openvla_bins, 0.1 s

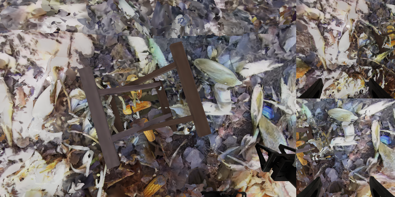R 349 141 548, -14 -44 89, 98 8 20, 76. L -451 99 468, 12 -38 92, 99 2 -13, 75. Camera 823, 9 -9 -99

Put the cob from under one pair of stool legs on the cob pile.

113 130 130 136 114 138 205 141 119 134 126 154 126 204
